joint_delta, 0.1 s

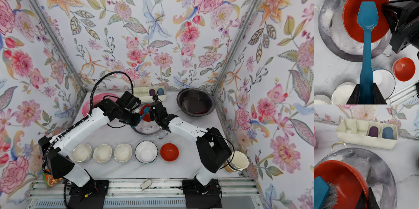R joints 38 96 66 -7 20 14, 410 -59 170, 80 18 -57, 23 -97 2, 6. L joints -41 93 94 -65 2 -22, 287 49 228, 31 -30 -90, -37 -91 18, 19. Camera -125 -64 872, 64 0 -77, -1 -100 0

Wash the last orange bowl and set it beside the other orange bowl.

R500500500500500500494 L497507472525499497481
